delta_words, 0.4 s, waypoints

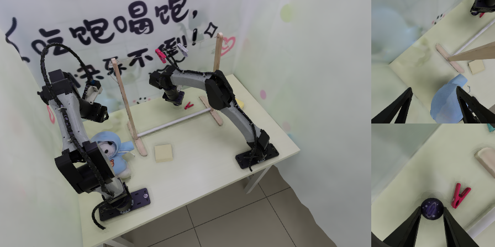R -48 840 751, 16 94 31, 92 -3 -39, 44. L -349 638 502, 9 90 42, 97 2 -25, 79. Camera 878, 0 81 58, 100 0 0

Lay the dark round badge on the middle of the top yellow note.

R left 21 up 34 near 66 ccw 10 tipright 1 close 7 L right 0 open 1
